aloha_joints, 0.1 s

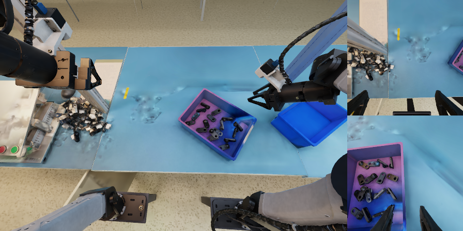R joints -25 101 77 -57 -42 -70, 367 -258 151, 40 55 -73, 77 -64 -6, 39. L joints 12 76 98 -83 6 11, 276 251 320, 48 0 -88, -1 -100 -1, 93. Camera 55 3 566, 48 5 -88, 5 -100 -3
[0.211, 1.333, 1.709, -1.453, 0.100, 0.191, 1.00, -0.442, 1.760, 1.349, -0.990, -0.737, -1.224, 0.42]

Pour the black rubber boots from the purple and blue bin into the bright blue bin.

[0.211, 1.333, 1.709, -1.453, 0.100, 0.191, 1.00, -0.339, 1.834, 1.223, -0.709, -0.807, -1.104, 0.43]
